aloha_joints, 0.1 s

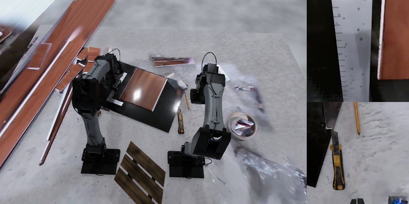R joints -9 79 78 -80 -2 -10, 252 -267 201, 16 0 -99, 1 -100 0, 3. L joints -3 117 94 -69 0 18, 383 207 79, -3 1 -100, -37 -93 1, 23. Camera -168 -41 943, 48 0 -88, 3 -100 2
[-0.058, 2.044, 1.649, -1.205, -0.002, 0.322, 0.24, -0.166, 1.378, 1.356, -1.388, -0.028, -0.173, 0.03]

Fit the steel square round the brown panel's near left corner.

[-0.068, 2.106, 1.682, -1.169, -0.002, 0.322, 0.00, -0.166, 1.378, 1.356, -1.388, -0.028, -0.173, 0.04]
